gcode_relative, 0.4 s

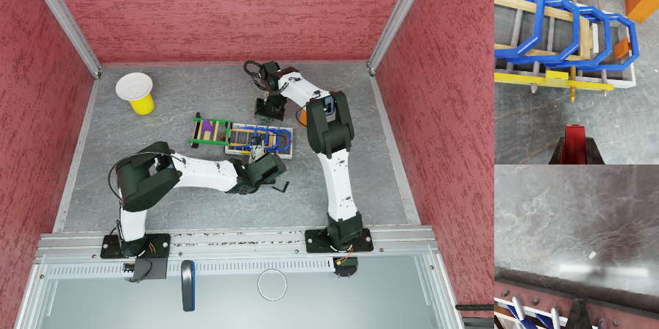R 431 -96 30, 3 26 -97, -13 -96 -26, 0. L 235 -89 50, 61 -28 -74, -11 -96 28, 17. Camera -195 -17 917, 46 -2 -89, -3 -100 0

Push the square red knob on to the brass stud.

T2 G91 G1 X1.2 Y0.1 Z-0.2 A0.0 B0.0 C0.0 S0.0
